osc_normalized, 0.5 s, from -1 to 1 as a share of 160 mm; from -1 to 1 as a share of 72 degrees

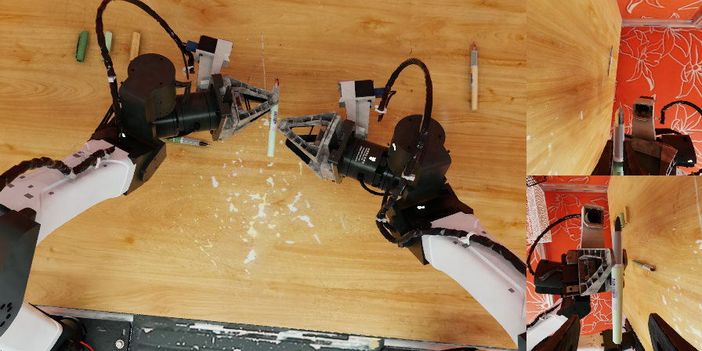R 336 -25 136, 32 92 -22, -7 -21 -97, 61. L 388 11 123, 32 -92 -24, 10 -21 97, 10. Camera 157 -4 754, 18 2 -98, 9 -100 0

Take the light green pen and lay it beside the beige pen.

[0.003, 0.002, 0.003, 0.000, 0.002, 0.002, -0.33, 0.001, -0.001, 0.001, -0.002, -0.006, 0.000, 1.00]
